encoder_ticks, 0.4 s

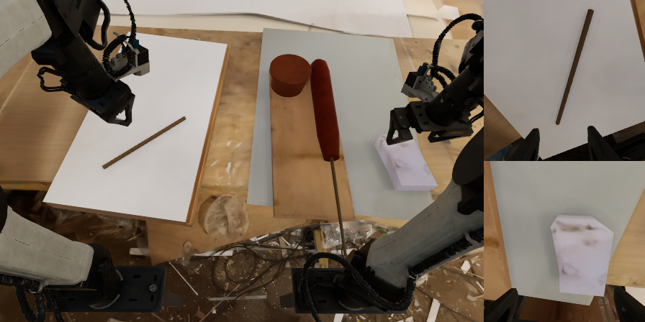R joints -30 102 81 -68 -3 -36, 291 -387 106, 3 4 -100, 11 -99 -3, 94. L joints 0 91 79 -73 3 34, 301 224 157, 10 -5 -99, -56 -83 -2, 46. Camera -37 -11 597, 48 -2 -88, 1 -100 2
1709,3214,2971,1277,2018,1643,94,2050,3082,2951,1223,2078,2438,46

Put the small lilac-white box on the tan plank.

1701,3242,2934,1330,2044,1615,94,1995,3196,2930,1275,2043,2551,45
